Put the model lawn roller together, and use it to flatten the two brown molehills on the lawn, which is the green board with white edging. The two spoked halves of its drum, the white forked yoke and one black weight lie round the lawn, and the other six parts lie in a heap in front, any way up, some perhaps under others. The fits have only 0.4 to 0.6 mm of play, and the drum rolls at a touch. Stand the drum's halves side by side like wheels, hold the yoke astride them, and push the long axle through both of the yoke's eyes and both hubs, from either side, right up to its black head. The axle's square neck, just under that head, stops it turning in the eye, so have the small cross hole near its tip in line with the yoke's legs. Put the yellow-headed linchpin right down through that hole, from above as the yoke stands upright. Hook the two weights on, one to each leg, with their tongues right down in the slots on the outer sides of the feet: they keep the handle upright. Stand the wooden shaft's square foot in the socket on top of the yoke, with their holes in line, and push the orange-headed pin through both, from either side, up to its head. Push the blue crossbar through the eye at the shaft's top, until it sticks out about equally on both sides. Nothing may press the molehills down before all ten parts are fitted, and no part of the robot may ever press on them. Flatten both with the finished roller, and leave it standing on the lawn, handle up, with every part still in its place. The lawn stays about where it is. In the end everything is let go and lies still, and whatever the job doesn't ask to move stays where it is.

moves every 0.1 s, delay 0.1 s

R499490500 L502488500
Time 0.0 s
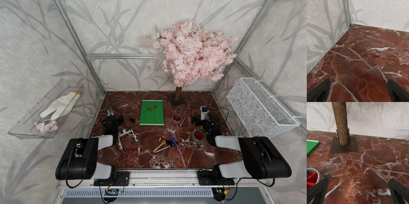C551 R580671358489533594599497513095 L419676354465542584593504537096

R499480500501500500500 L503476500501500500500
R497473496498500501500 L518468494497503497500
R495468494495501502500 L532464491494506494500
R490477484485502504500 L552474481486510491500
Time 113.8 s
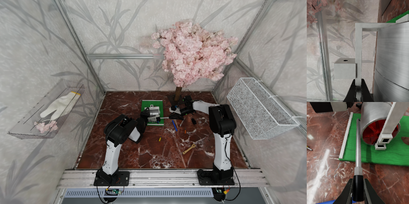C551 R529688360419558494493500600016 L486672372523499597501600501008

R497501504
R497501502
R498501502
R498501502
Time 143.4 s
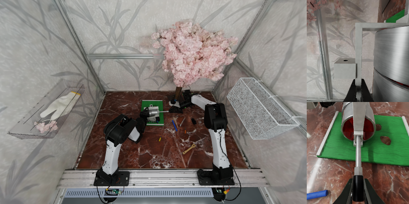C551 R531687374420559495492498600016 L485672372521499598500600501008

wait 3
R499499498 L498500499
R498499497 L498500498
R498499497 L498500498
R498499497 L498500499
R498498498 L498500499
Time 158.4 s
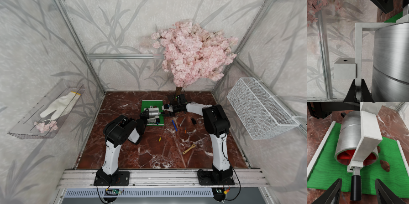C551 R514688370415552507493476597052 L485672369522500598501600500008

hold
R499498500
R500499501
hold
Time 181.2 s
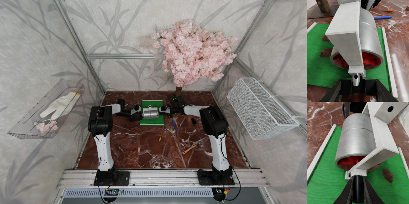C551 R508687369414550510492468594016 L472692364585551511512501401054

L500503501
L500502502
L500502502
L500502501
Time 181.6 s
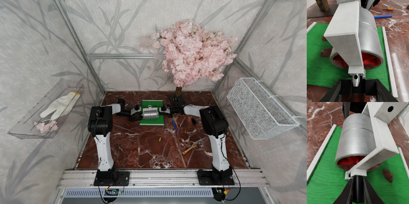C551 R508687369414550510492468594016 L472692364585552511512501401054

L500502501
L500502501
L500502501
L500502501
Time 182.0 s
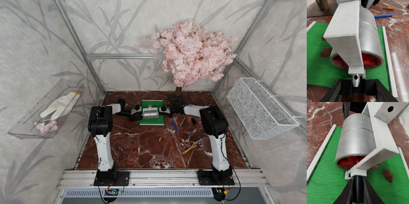C551 R508687369414550510492468594016 L472692364584553511512501401054

L500502501
L500502501
L500502501
L500502501
L500502500
L500501500
L500499499501501500490
L500498497
L500497496
L500496495
L500496493
L498496493
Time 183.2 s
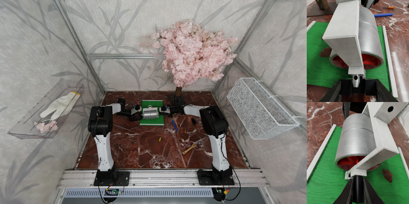C551 R508687369414550510492467594016 L472692364583554511512502401054

L497496493500500499490
L498498493
L499499493500500500490
L499500493
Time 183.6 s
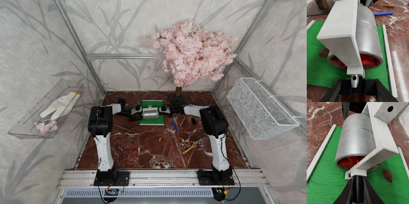C551 R508687369414550510492467594015 L472692364583555511512502401054

L499501494
L499501494
L499501494
L499501494
L499501494
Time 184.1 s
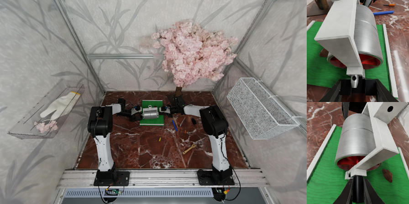C551 R508687369414550510492467594015 L472692364583555512512504401054

L499501494
L499501494
L499501495
L499501496
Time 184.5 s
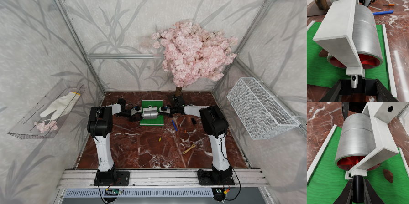C551 R508687368414550509492468594015 L472692364583555512512504401054

L499501497
L499501497
L499501497
L499501497
R500500502 L499501498
R500500502 L499501498
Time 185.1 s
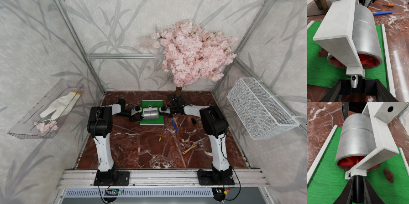C551 R508687368414550509491468594015 L472692363583555511512503401054

R500500503
R500500503
R500500503 L499501499495500502490
R500500502 L499502499491499504490
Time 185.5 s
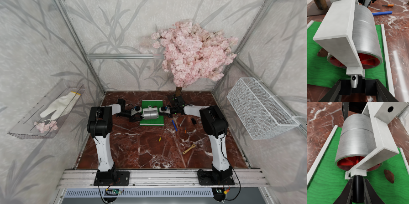C551 R508687368413549508491469595015 L472692363583555511512502401054

R501500503 L500502500489500506490
R502500504 L501503502489500508490
R502500504 L502503503489501510490
R502500504 L502504503490501511490
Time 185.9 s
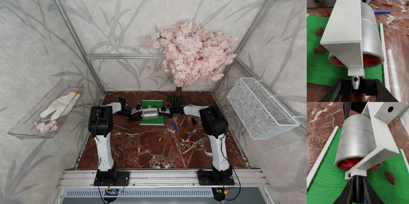C551 R508687368413549508491468594015 L471691363579562504511492401054

R502500504 L502505503491501512490
R502500503 L503505502491501512490
R502500502 L502505501493500509490
R502500502 L502505501494499506490
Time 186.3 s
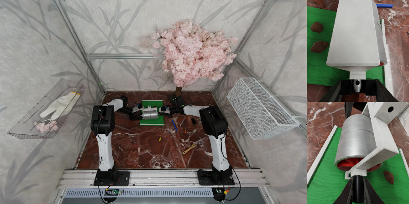C551 R508687368414549509491467594015 L472691364573568499510488401054

R502500501 L501505500496499504490
R502500501 L502506499496499503490
L501505499497499503490
L502505499497499503490
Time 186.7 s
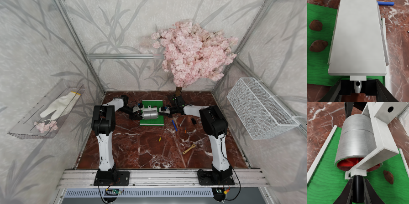C551 R508687368414549509491467594015 L472692364572569499511487401054

L502505499497500503490
L502505499497500502490
L502505500497500502490
L502504500497500502490
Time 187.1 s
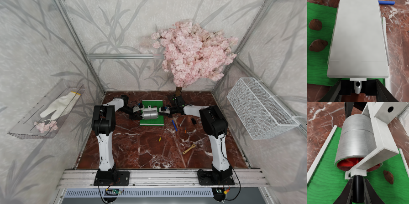C551 R508687368414549509491467594015 L472692364572570499511487402054

L501503499
hold
hold
hold
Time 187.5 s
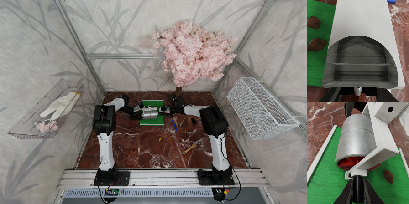C551 R508687368414549509491468594015 L472693364571571498511485402054

hold
hold
hold
L500500501
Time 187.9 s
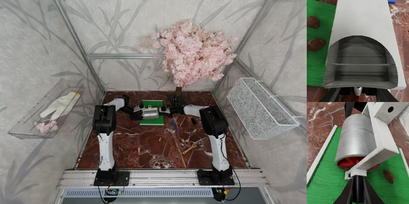C551 R508687368413549509491468594015 L472693363571571497511485402054

L500499502501500500490
L500499502501500500515
L500499502502500500515
L500499502502500500514
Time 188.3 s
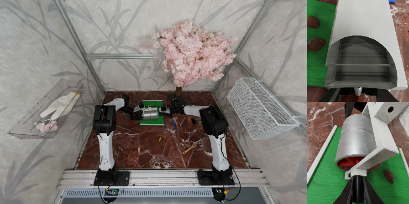C551 R508687369414549510492467594015 L472693363571571496511483402067

L499499506504500500500
L499499506504500500500
L499499506504500500500
L499499506503500500500
L499499505503500500500
L491491505504500500500
L483483505504499500500
L477475497503499501500
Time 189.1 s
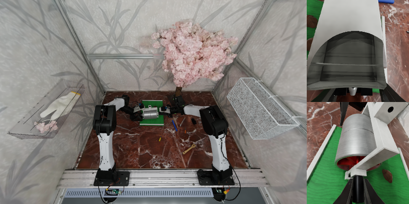C551 R508687369414549510492467594015 L472692362571571496511483402068

L473468489
L478468470500496511495
L485472451498494520495
L498481439499488528491
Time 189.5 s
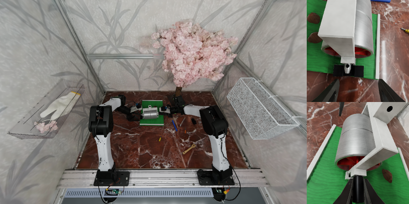C551 R509687370414550511493466594015 L466686350563577495516480403062

R498501496 L508488444505483533493
R498501494 L518494452513474531490
R498501494 L523496464521466527493
R498501494 L528495478528459517491
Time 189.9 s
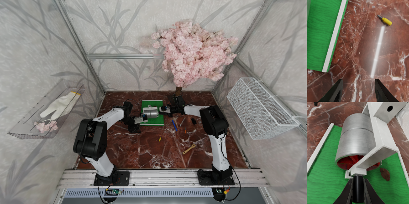C551 R509687370414550512493466594015 L474686325538592500529488405051

R498501495 L532491491533455509494
R498501495 L537487503536452497491
R498501495 L541483509537450487494
R498501496 L549479517538447472490
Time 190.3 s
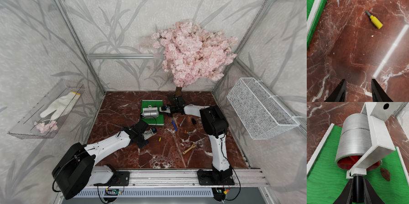C551 R509687370414550511493467594016 L485690310522593531554515417041

R498501496 L555474523539445460493
R498501497 L558472533536449453491
R498501497 L558472539532454449495
R499501498 L544475540525465458500
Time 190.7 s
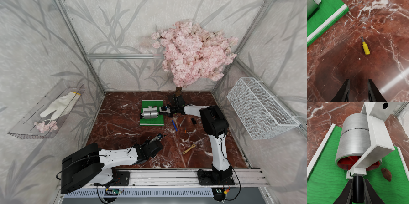C551 R509687369414550510492468594016 L502693311523572566586517451029

L532478534519476467500
L521474527514484476500
L516473521512490481500
L511474517510492486500
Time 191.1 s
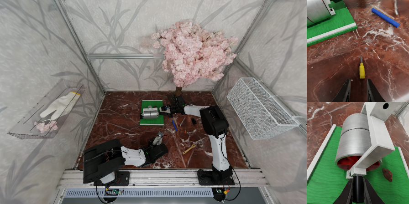C551 R509687369414550510492468594016 L506693315525563574593507463029

L509477515509494489500
L507480513507494491500
L506481512507495492500
L506483510506496493500
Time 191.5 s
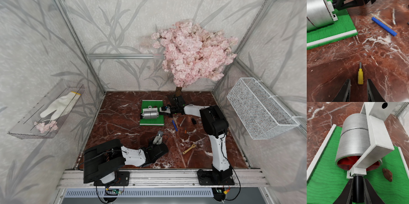C551 R509687369414550510492468594016 L507691317525559577594504466029

L507486508505497494500
L506490505503499495500
L504494503501499497500
hold
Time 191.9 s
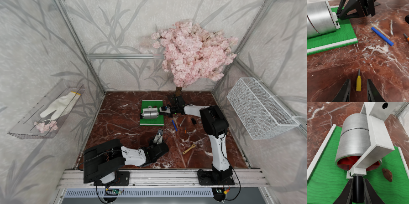C551 R509687369414550510492468594016 L509688319526554580595500469029

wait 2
L498502499
L498502499
L498502499
L498502499
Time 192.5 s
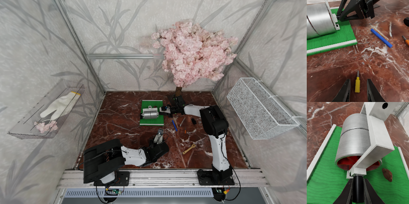C551 R509687369414550510492468594016 L509687319526554580595500469029

hold
hold
hold
hold
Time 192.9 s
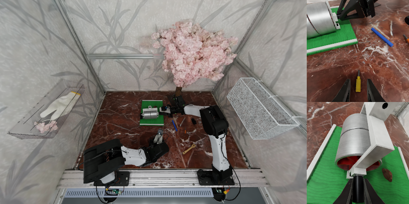C551 R509687369414550510492467594016 L509688319526554580595500469029

hold
L500512501500503500500
L499525502501505501500
L499531501500505501500
L501530499500504501500
L505516500501504499500
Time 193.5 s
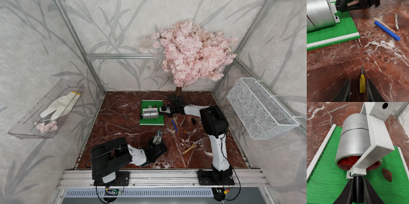C551 R509687369414550510492467594016 L507697319526556579595502467029

L507508501502503497500
L504506500502502499500
L502505499
L500505498
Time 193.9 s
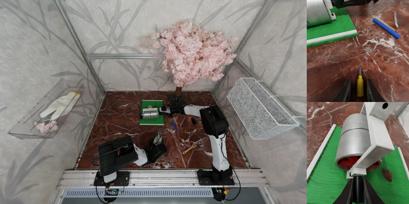C551 R509687369414550510492467594016 L508697320528554579594500467029

L500504498
L499505498
L499505498
L499505498
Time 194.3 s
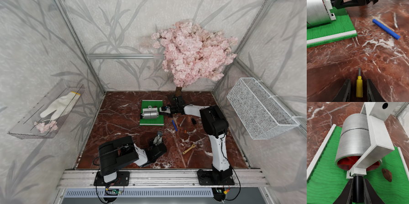C551 R509687369414550510492467594016 L509697320528554579594500466029

L499503498
hold
hold
hold
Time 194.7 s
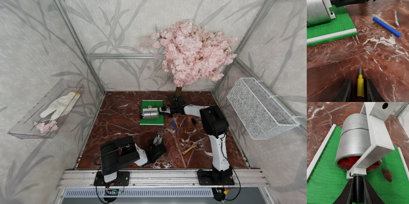C551 R509687369414549510492467594016 L508698320528554579594501466029

L499500500500500500471
L500501499500500500471
L500501499500500500488
L500500499500500500492
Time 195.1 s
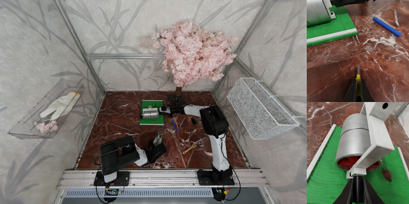C551 R509687369414549510492467594016 L508698320528554579594501466009

L500500500500500500492
L500500500500500500492
L500490499
L500479499
L500471499
L501464501
L501475501
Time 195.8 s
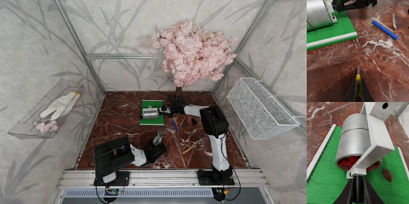C551 R509687369414549510492467594016 L508692319529554579594500466009

L501486501
L500495501
L501495501
L502493502
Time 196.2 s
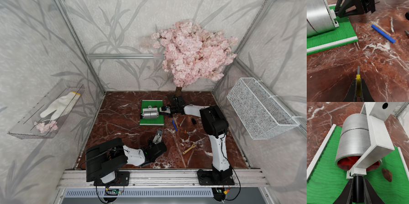C551 R509687369414549510492467594016 L507691319528555579594502466009

L503492502
L504491502
L504492502
L502495501
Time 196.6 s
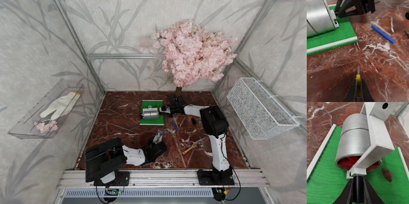C551 R509687369414549510492467594016 L508689319528554579594501466009

hold
hold
hold
L498489502
L496479504
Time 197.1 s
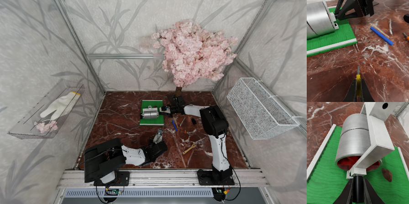C551 R509687369414549510492467594016 L508688319528554579594501466009

L490465512490492492492
L484458520480484486492
L474463527468476479492
L468477524458472476492
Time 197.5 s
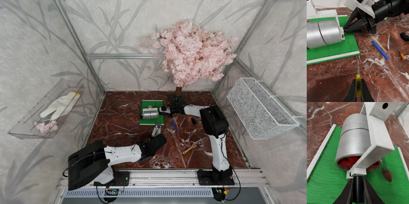C551 R509687369414549510492467594016 L506669328527556579596483479009

L461498521451471474492
L461509517447471472492
L461516517446472470492
L466519518445472468492
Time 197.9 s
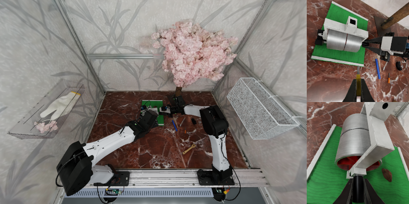C551 R509687369414549510492467594016 L492661342524575562585454524009

L468522519445472466492
L472521518446471464492
L476519516448471462492
L479517514448470462492
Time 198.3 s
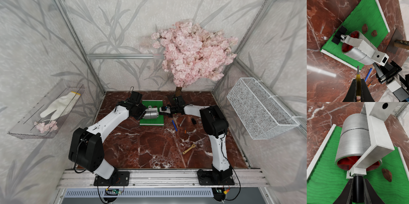C551 R509687369414549510492467594016 L477664356534587535552452570009

L484516510451471463492
L489514508453472464492
L493516505456474466492
L496517506457474467492
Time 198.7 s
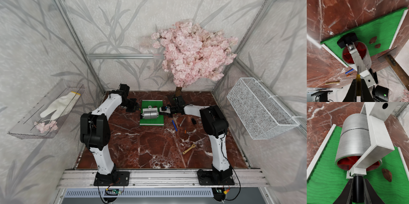C551 R509687369414549510492467594016 L468668366557581514509477597009

L505521501468482475492
L513524496477490483492
L518520492485496489492
L518519492489498491492
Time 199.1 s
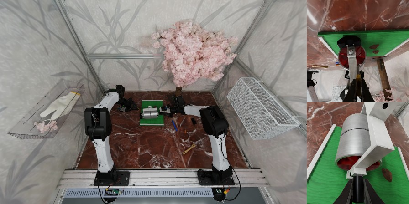C551 R509687369414549510492467594016 L467672368565575509495492600009

L514518492490499493492
L509517492491499494492
L507515492491499495492
L507514492491499495492
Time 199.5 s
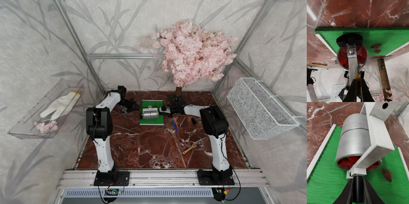C551 R509687369414549510492467594016 L469673369566574509495492600009

L507514491491500495492
L506514491491500495492
L505513491492500496492
L504508493494500497492
